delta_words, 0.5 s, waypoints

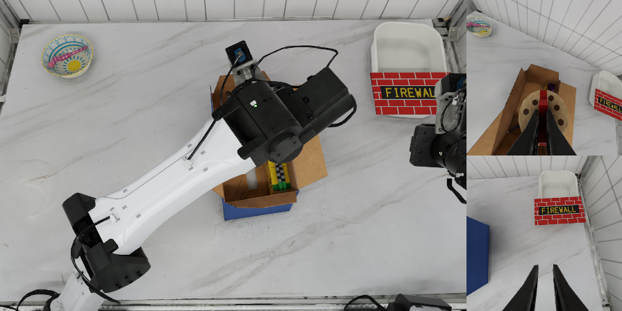R 343 649 323, 5 78 63, 100 -1 -7, 24. L 39 585 351, -11 70 70, 91 -22 35, 12. Camera 846, 0 91 40, 100 0 0

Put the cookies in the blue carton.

R right 0 tipaway 0 open 1 L left 12 down 122 near 3 tipnear 9 ccw 1 tipleft 15 close 12
